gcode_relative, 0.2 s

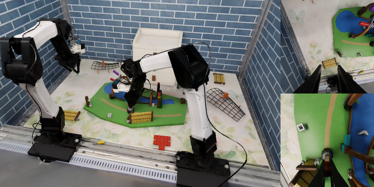R 237 33 68, 5 25 -97, 98 -20 0, 11. L 272 326 209, 24 -7 -97, -27 -96 1, 41. Camera -467 -153 704, 77 15 -62, 20 -98 0

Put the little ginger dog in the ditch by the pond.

T1 G91 G1 X0.0 Y0.0 Z0.0 A0.1 B0.1 C-0.1 S0.0
T2 G91 G1 X0.0 Y0.0 Z0.0 A0.0 B0.0 C0.0 S41.5
